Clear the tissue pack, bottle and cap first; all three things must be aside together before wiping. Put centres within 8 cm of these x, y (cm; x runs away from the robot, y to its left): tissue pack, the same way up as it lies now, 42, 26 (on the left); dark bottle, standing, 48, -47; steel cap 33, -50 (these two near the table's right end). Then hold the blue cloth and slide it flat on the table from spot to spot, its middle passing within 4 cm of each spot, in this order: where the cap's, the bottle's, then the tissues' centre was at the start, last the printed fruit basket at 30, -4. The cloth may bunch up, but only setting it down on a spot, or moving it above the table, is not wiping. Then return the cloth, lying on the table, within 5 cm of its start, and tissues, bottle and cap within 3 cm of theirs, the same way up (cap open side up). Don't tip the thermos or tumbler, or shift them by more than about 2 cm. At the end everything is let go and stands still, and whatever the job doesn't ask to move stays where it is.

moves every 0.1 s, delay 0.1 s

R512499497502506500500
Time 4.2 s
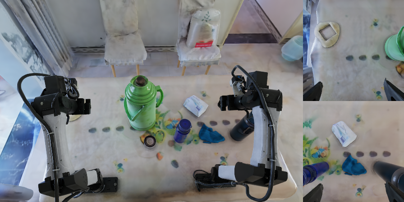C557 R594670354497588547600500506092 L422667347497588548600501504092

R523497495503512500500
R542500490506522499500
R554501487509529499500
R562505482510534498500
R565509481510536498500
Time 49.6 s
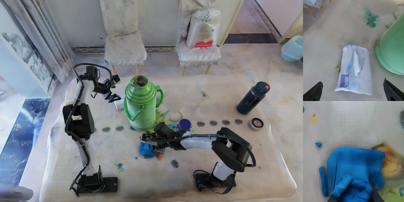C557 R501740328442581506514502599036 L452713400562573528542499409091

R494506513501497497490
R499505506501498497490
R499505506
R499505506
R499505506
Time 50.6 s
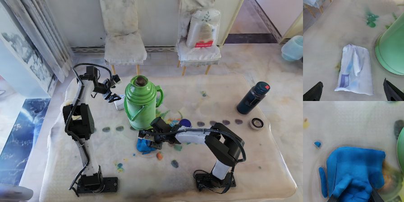C557 R498740331443582505510501600036 L452713400562573528542499409091

R514502490500504498490
R525500478500508498490
R541500465500510498490
R550501457499510498490
R554501457499506499490
R557501461
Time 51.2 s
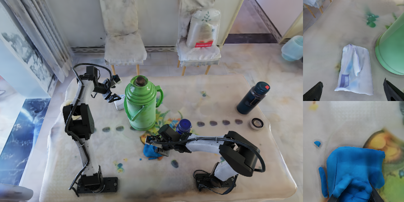C557 R516740318445583511519499598036 L452713400562573528542499409091

R561502469499497500490
R563503474499492501490
R557504483500488502490
R550505486500484503490
R543506490500483503490
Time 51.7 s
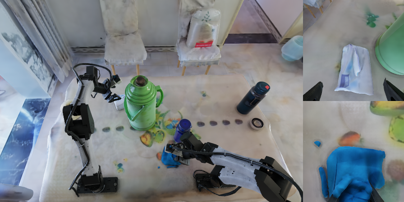C557 R538740312445583508516501599036 L452713400562573528542499409091

R540506492501483503490
R538505495503485503490
R538504498505486503490
R541504504506490501490
R543504510507492499490
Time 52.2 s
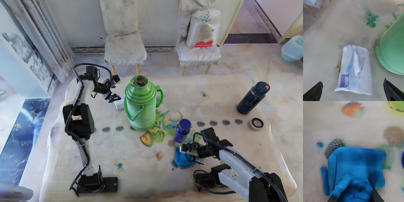C557 R557740312440580500511508599036 L452713400562573528542499409091

R550504518509497498490
R557504524510501496490
R566504531511508493490
R572504535510514491490
R576504535507519490490
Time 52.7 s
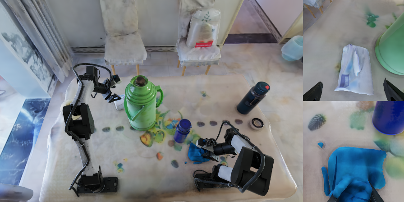C557 R578741320439578514530506595036 L452713400562573528542499409091

R577504535504522491490
R577503536503522491490
R577503537501523492490
R577503538500526492490
R578503539498530493490
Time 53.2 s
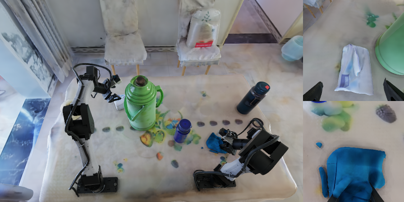C557 R610741336451578538563502578035 L452713400562573528542499409091

R577503538497533494490
R576503535495534496490
R563502527495530498490
R551502520494525499490
R531503510494517499490
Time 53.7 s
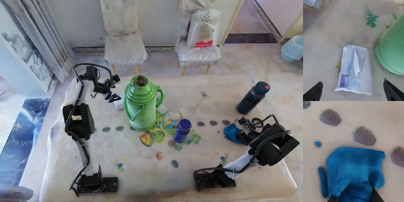C557 R634741348467579551584500554035 L452713400562573528542499409091

R519503504495511498490
R497503509496502497490
R482503518496495496490
R460503530497487496490
R441504537496481497490
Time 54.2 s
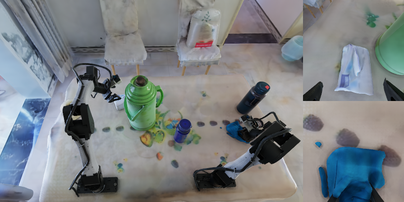C557 R632741355468580551584500554035 L452713400562573528542499409091

R432504540496478498490
R432504541497478498490
R435504543497477498490
R436505544497476499490
R438505547498474499490
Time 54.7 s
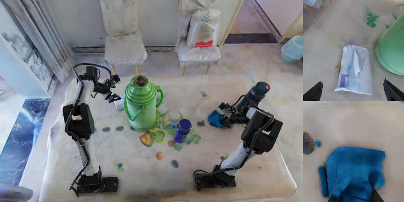C557 R606740375453581536560500580035 L452713400562573528542499409091

R439505549499472499490
R442505548500471498490
R445505545501471498490
R445505530502473498490
R443505516503474498490
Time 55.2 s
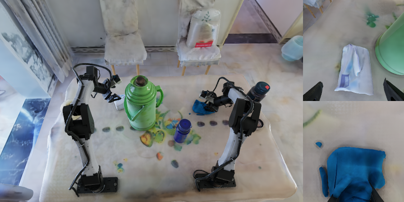C557 R585740395444581515528502596035 L452713400562573528542499409091

R441503490502475498490
R441503472501476498490
R442503452500476499490
R442503437499476499490
R442503433500475498490
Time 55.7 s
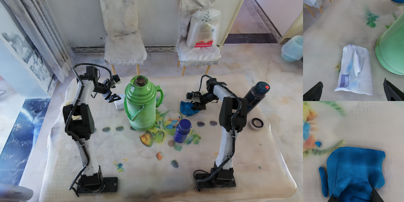C557 R562740387441581499499501600035 L452713400562573528542499409091

R442503434501475498490
R453504444501479497490
R464505453501483497490
R481504470501490497490
R492504481500494497490
